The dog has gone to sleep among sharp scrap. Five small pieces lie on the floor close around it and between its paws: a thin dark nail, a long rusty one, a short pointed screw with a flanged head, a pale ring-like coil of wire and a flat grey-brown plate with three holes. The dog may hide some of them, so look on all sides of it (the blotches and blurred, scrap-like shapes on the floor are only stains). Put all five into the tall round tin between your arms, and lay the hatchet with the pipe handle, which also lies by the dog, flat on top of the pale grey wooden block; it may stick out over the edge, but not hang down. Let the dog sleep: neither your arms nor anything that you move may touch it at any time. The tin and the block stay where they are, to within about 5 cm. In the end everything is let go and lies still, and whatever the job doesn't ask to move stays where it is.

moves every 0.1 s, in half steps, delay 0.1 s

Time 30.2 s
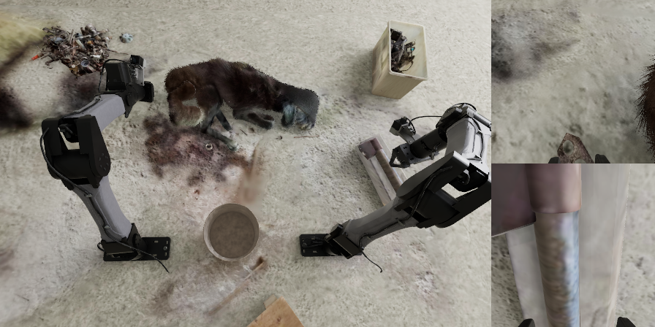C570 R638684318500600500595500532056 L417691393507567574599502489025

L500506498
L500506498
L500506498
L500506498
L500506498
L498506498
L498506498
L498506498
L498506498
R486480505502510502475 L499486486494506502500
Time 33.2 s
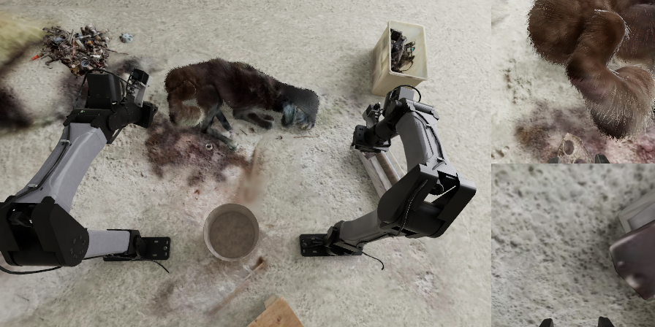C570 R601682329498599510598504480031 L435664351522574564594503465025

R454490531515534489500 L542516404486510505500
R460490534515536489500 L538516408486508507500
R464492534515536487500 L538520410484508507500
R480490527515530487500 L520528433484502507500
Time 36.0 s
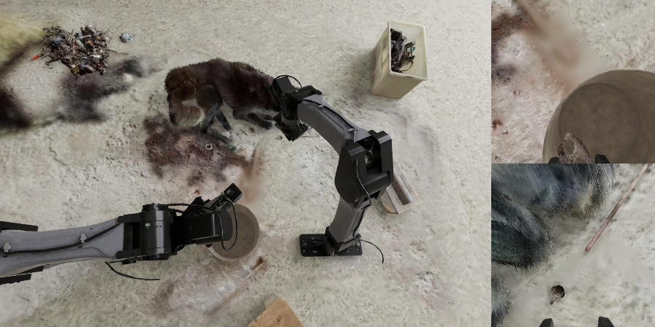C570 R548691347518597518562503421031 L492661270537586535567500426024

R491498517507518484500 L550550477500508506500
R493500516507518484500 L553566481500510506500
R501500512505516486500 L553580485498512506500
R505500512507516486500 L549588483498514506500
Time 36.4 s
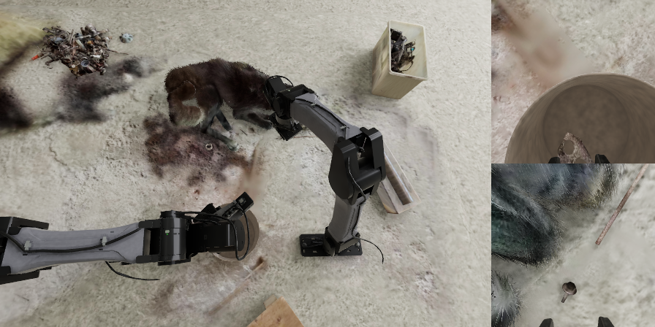C570 R544692348520596518557503418031 L499666267538587532564500423024

R509496513507512486500 L537570486498512506500
R509496511505510486500 L529562492498512506500
R509496513507508486500 L520560499498512506500
R509498513507508486500 L514568501499512508500
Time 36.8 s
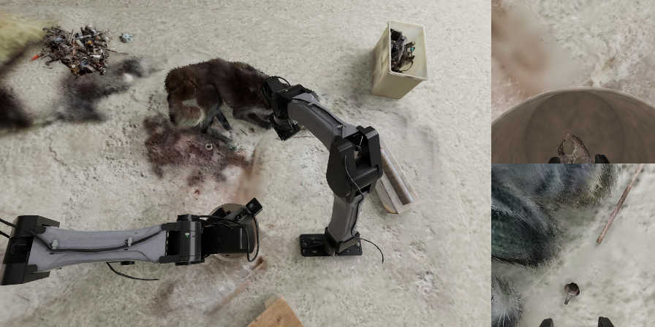C570 R544693348521596517553503416031 L504673265539587529562499421024

R509498511505508486500 L508570502499512510500
R509498513505508486500 L508560502499510510500
R509498513505506486500 L506548504499508508500
R509496513507506486500 L502546506499506508500
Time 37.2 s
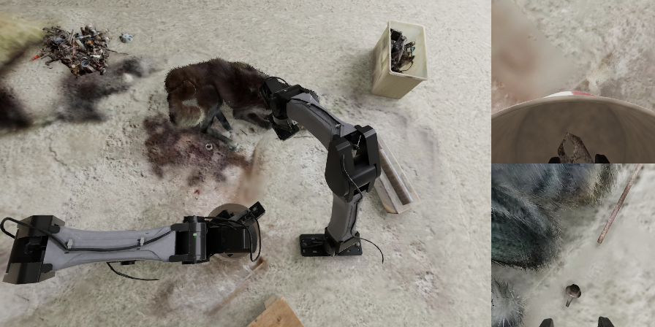C570 R544694349522596517552503414031 L506679264539588527558499419024

R509494511507506486500 L498548508501506510500
R509496511507506486500 L494552508501506512500
R509498513507508486500 L493554510501506512500
R509500513505508486500 L491552509499506512500
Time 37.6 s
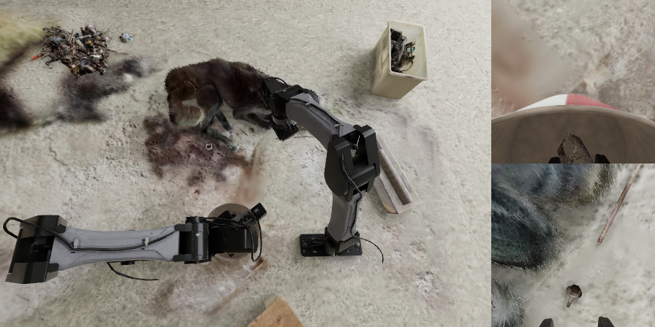C570 R543694349523596517550503414031 L507681264539588527557499418024

R509500513505506486500 L493546510499504510500
R509494513507504486500 L494540508499504510500
R509490511507504486500 L494536508501504510500
R509490513507504488500 L492536507501504510500
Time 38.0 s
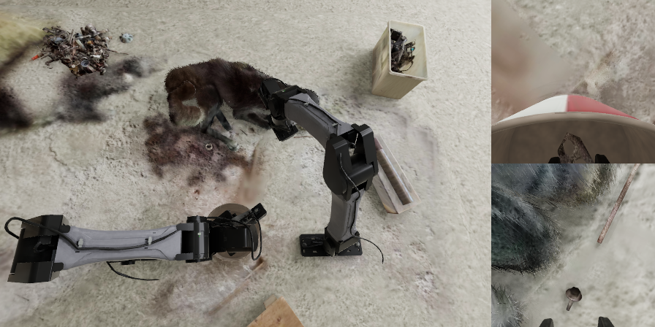C570 R543696349523596516549503413031 L507683264539588526557499418024

R511490513507504488500 L490536507501504510500
R511490513507504488500 L490536507501502512500
R511490513507504488500 L490536507501502512500
R511490513507504488500 L490534507501502510500
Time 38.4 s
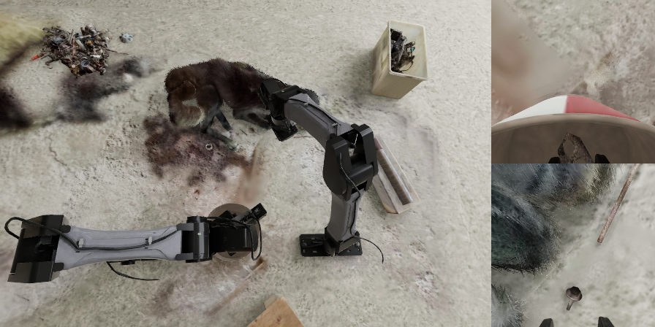C570 R543695349524596516549503413031 L507683264540588526557499418024

R511490513507504488500 L490534507501502510500
R511490513507504488500 L490534507501502510500
R509492511505502488500 L490534507501502510500
R508496504503502490500 L490534507501502510500
R506500498500500494500 L490534507501502510500
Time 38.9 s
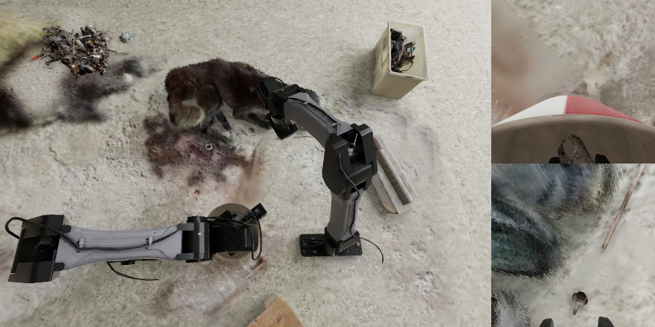C570 R544694351526595519548504412031 L507684264539588526557499418024

R506500496 L492528507501502510500
R504500496 L496518506500502506500
R504500496 L500506504
R504500496
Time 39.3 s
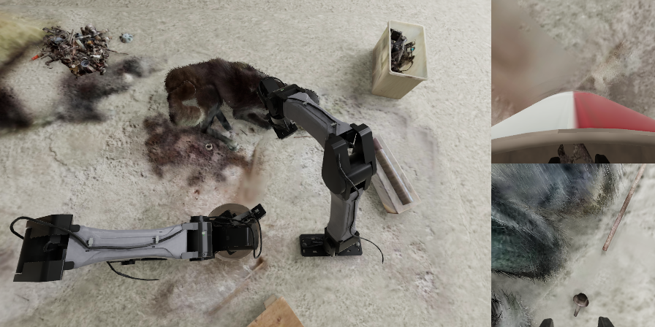C570 R544694351527594519548504412031 L506687265536590526556502417024

R504500496
R504500496
R504500496
R504502496
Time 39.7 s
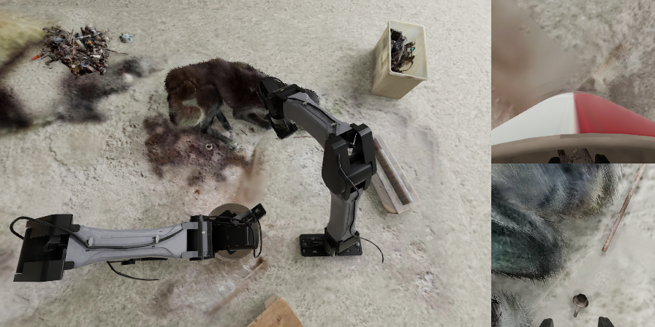C570 R544694351528594519548504412031 L506687265536589526556502417024

R502502496
hold
hold
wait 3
R497512488496504500500 L498500500500500500516
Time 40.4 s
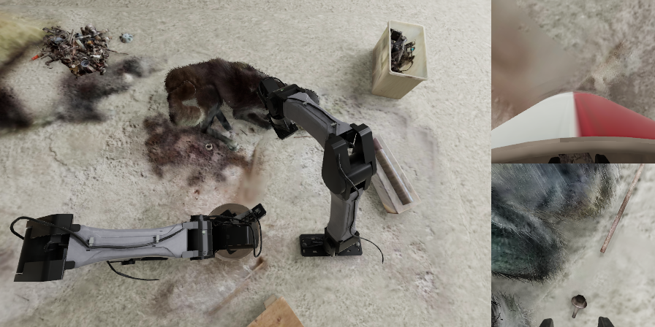C570 R544694351528594519548503412031 L506687265536590526556501417024

R491524479496506502500 L498500500500500500516
R487534477496508504500 L500500500500500500510
R487544477494510506500
R487546487496512508500
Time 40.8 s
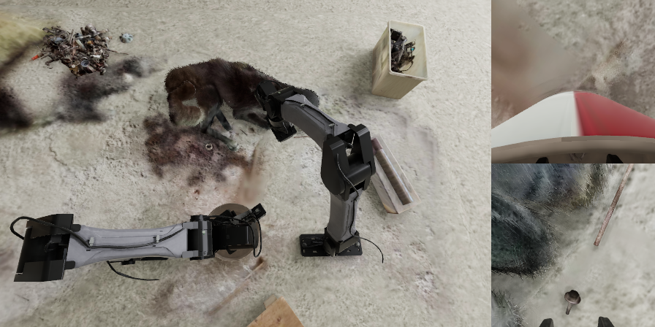C570 R544696348529594517546502411031 L506688265536590526556502417040

R482548495497512510500
R482548499497508512500
R480548503499504512500
R482546499497504512500
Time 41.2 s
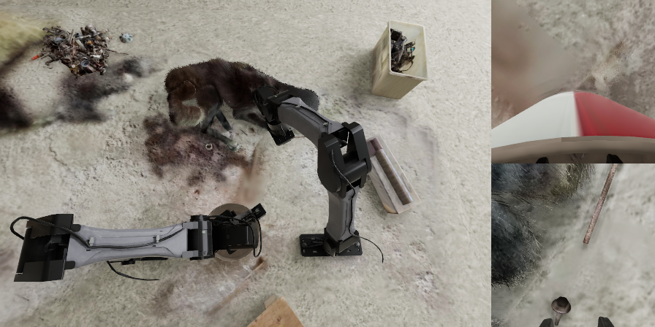C570 R544701347531594514543499410031 L506688265536590526556501417040

R484546495495502512500
R485542491495502512500
R485538491495502512500
R487540487491502509500
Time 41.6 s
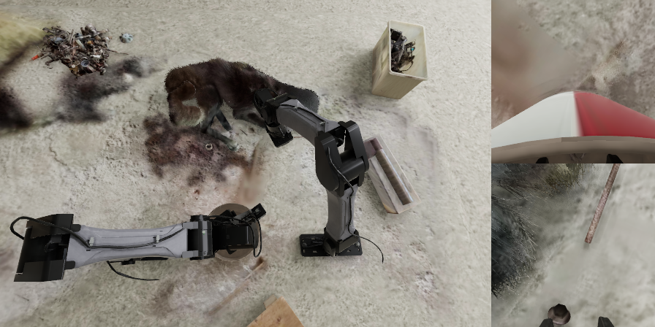C570 R543704347530594513543499410031 L506688265536590526556501417040

R487544481489502509500
R489542479487502509495
R489542477487502509495
R492540475486502507494
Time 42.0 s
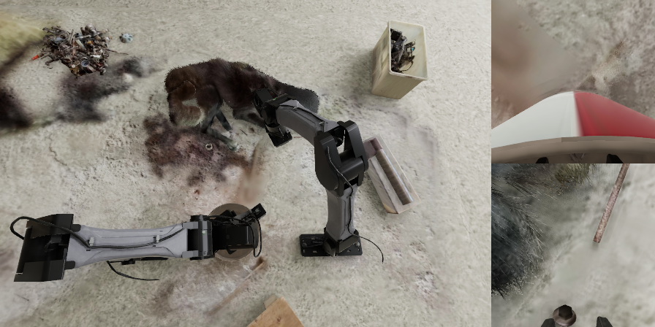C570 R543705347529595514543500409028 L506688265536590526556501417040

R491532479490502507494
R493530480490502507494
R493530480488502507494
R493530478488502507494
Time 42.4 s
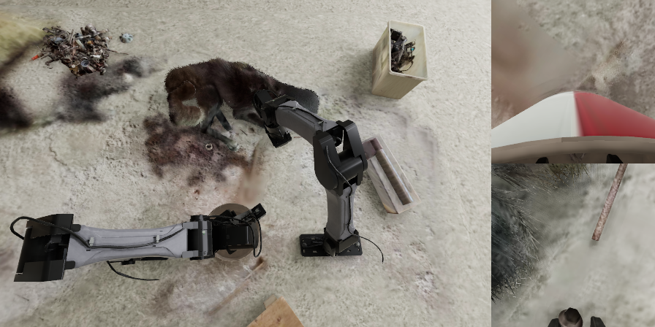C570 R542706347529595514542500409020 L506688265536590526556501417040

R493530478488500507494
R497512488494502506494
R498496498498502502495
R498476500500502502495
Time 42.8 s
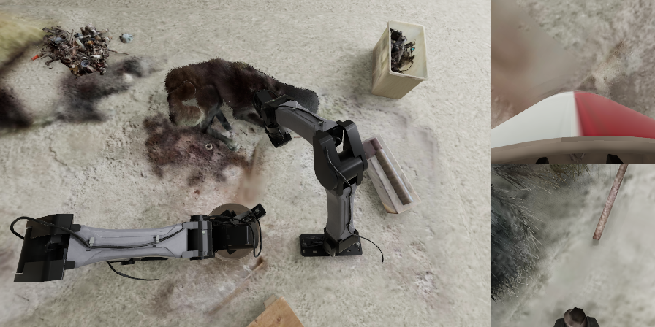C570 R542706347529595514542500409014 L506688265536590526556501417040

R498462500500502504495
R496450504502502504507
R494446508504502506500
R494444506504502506500
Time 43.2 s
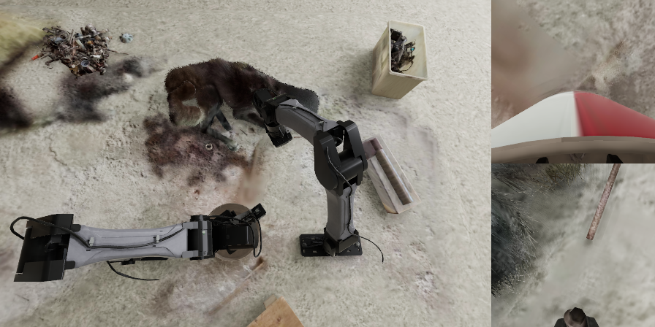C570 R543704347530595512542498409014 L506688265536590526556501417040

R494446506504502506500
R494446504506502506500
R494446506506502506500
R494446504506502506500
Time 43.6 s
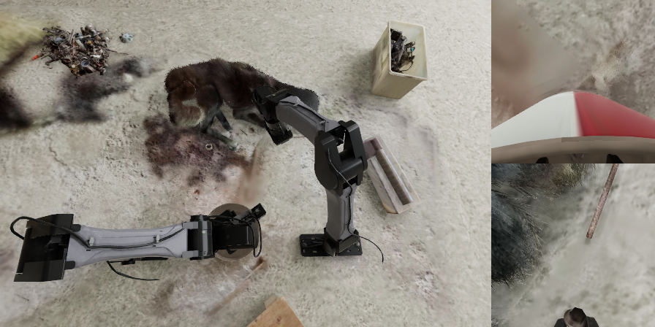C570 R543702347530595511542497409014 L506688265536590526556501417040

R494442508507502508500
R494446506507502508500
R494452506507502508500
R494456508507502508500
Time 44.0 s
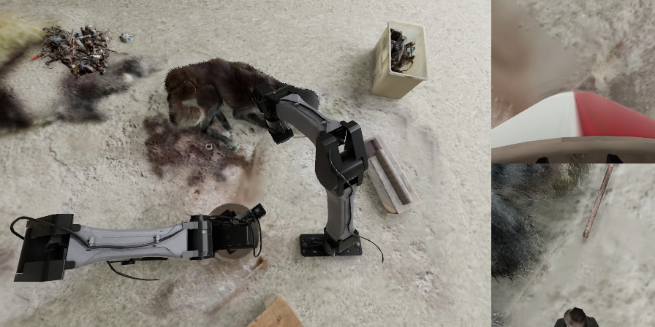C570 R543699346531595510542496409014 L506688265536590526556501417040

R494458508509502509500
R492460507509502509500
R492460507509502509500
R494462508509502509500
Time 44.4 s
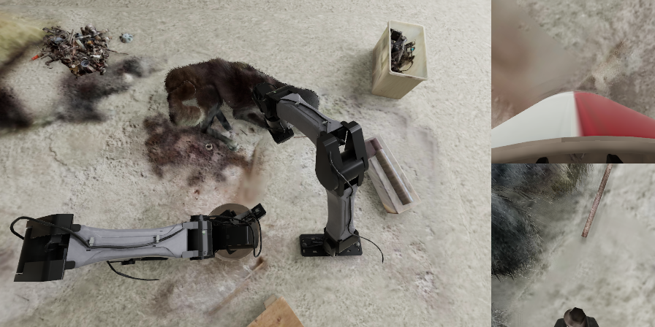C570 R543698346531595510542496409014 L506688265536590526556501417040

R494462508507502508500
R492464507507502508500
R494464508507502508500
R491464509509502509500
R491462509509502509500
R491464509509502509500
R491464509509502509500
R491464509509502509500
R491464509509502509500
R491464509509502509500
R492466507507500508500
R494478506506500506500
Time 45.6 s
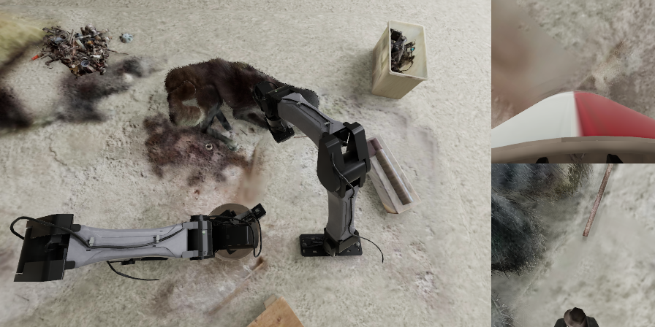C570 R543696347529595512542499409014 L506688265536590526555501417040

R496492502
hold
R498504498
R498504498
R498504500
R498504500
R498504498
R498504498 L492470499502496504500
R498504498 L486440501502490506500
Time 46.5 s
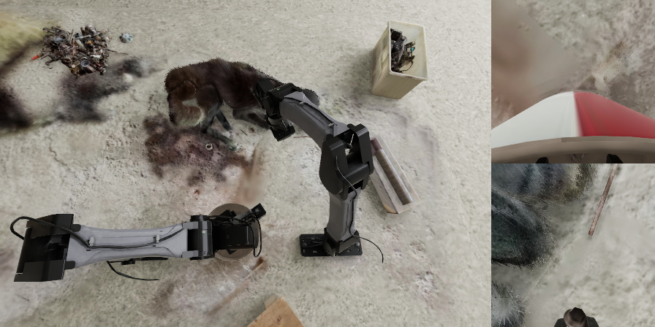C570 R542693348528595515542502409014 L506687265536590526555501417040

R498504498 L482438501501490508500
R498504498 L464436506501486512500
R498504500 L443436510501482516500
R498504498 L443436512501480516500
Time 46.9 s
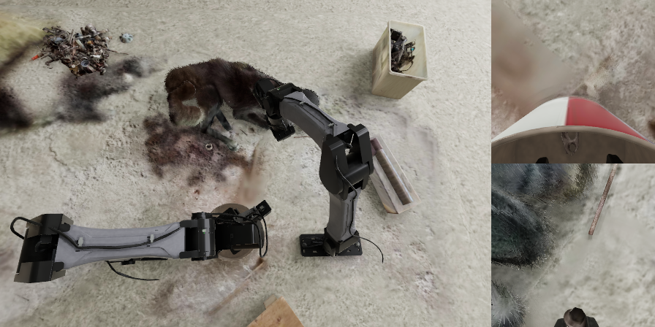C570 R542693348528595515542502409014 L507678265535590525557501418040

R497484490496486500500 L445428517499480512500
R497466482494470498500 L442428524497480512500
R488450467498456498500 L442438534497482514500
R481444455502446498500 L444448537495486512500
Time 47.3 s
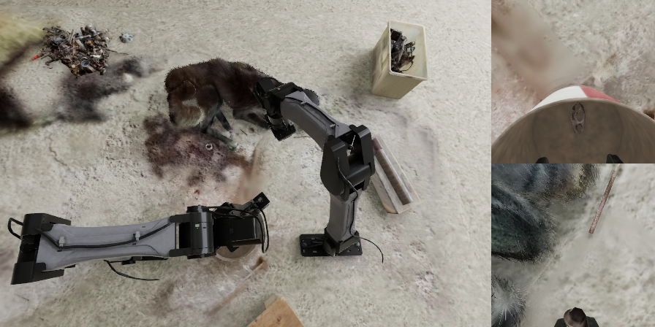C570 R542691347527595516547502412014 L504667267531592526562502422040

R486454433502442496500 L433464538495486512500
R495468426502442496500 L425474539493484512500
R499488452502456496500 L436480524495490510500
R501488458504458498500 L433488522493488510500
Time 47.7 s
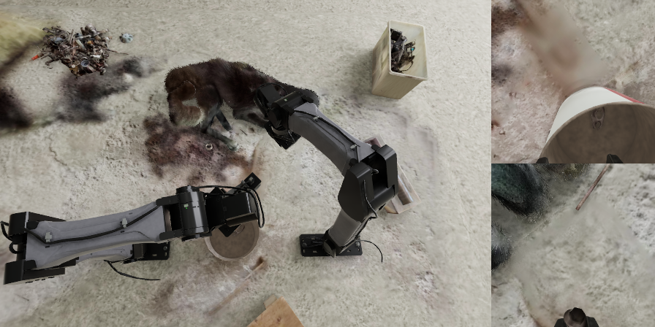C570 R541681335522595523568502426014 L499661276525593528570502429040

R501490454504456498500 L422498523493486512500
R503494454504460498500 L425502521493486512500
R499486448504458500500 L418506523493486512500
R500486444504456500500 L412516523491484511500
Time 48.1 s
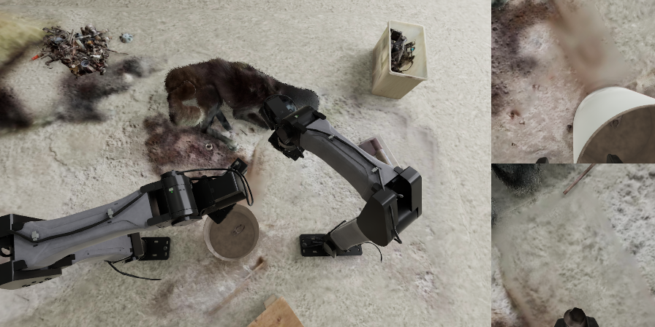C570 R543677326519594528580502440014 L492659282522593528576502435040

R499496448502460498500 L417520521491486513500
R498494442500460498500 L419524519491486511500
R498496438498460494500 L423526519489488511500
R500500438496462494500 L427526515489488511500
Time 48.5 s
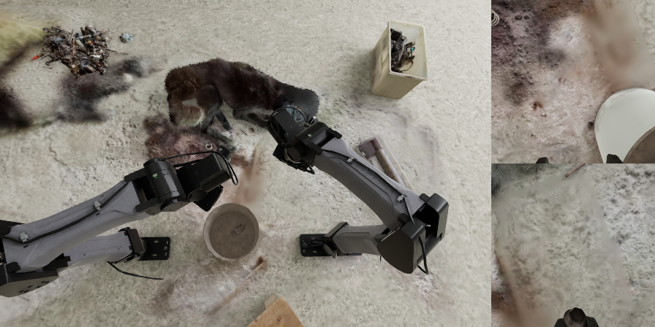C570 R544673316513594533589503455014 L482660289517594528583502444040

R494498434499460492500 L434530526491488509500
R489496427499458490500 L442536534492490507500
R490502441499464490500 L450534525492492505500
R479496449502468492500 L466534532492496503500
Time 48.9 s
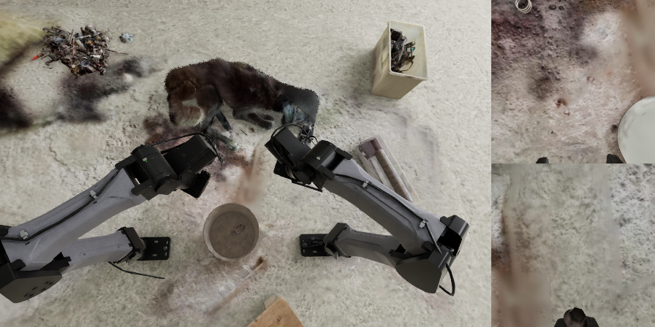C570 R541669305506593537597504475014 L473664296511596527588503452040

R467490454504468492500 L480538539492498503500
R463490458504470492500 L482540539492498503500
R454490463506470492500 L489540543492500503500
R446488471508472493500 L499534544494502502500
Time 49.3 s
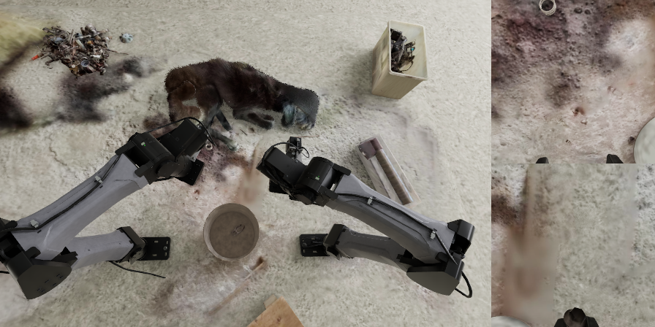C570 R535668296500593537600503493014 L469667304509597524590503457040

R438486474510472493500 L503530546
R429488478510472495500 L511524547496502500500
R425492481510472495500 L515518549498504500500
R419488481512472497500 L517520549496504500500
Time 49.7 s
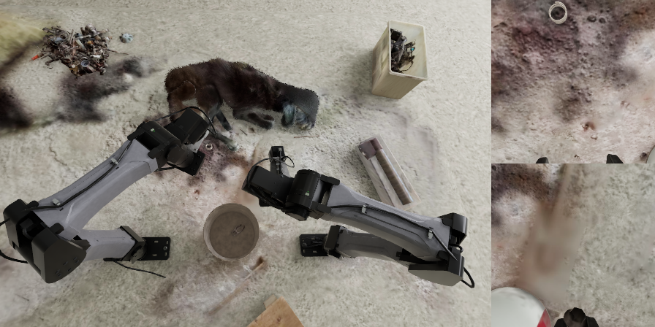C570 R526666289494592538599502511014 L468673311506598521590503457040

R413488481512470499500 L519524545496504500500
R409490480514468501500 L521524541494506500500
R405494482514468503500 L524522540494506500500
R426498493514476503500 L518516527496506500500
